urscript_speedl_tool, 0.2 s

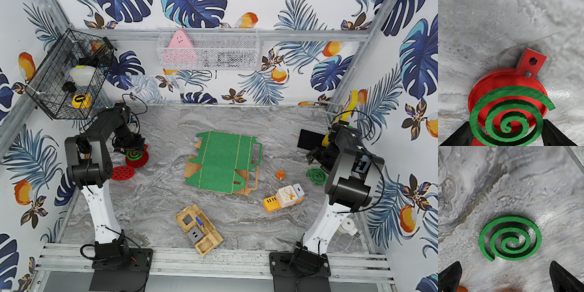R 408 853 453, 0 100 -1, 61 -1 -79, 92. L -383 855 548, 0 100 -2, 100 0 2, 72. Camera 903, -1 83 56, 100 1 0

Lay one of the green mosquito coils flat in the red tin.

speedl(in_tool([0.009, 0.008, 0.056, 0.05, 0.02, 0.73]), a=5) # right
rq_move(0) # right
speedl(in_tool([-0.011, -0.008, 0.067, 0.00, 0.01, 0.00]), a=5) # left
rq_move(58) # left
